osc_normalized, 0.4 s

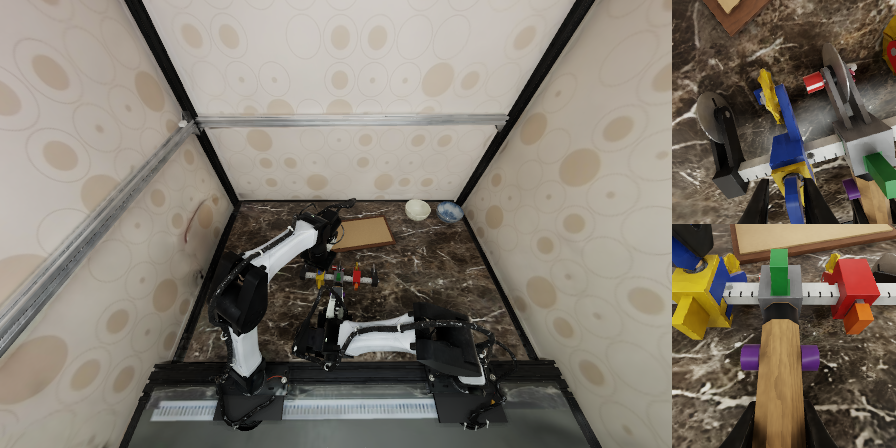R 194 61 57, 79 -6 -61, -9 -100 -2, 28. L 314 117 111, 3 0 -100, -46 -89 -1, 26. Camera -55 64 799, 63 -1 -77, -1 -100 0

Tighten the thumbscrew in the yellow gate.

[0.000, 0.000, 0.000, 0.000, 0.000, 0.000, 1.00, 0.000, 0.007, -0.001, 0.000, 0.000, 0.000, 0.49]
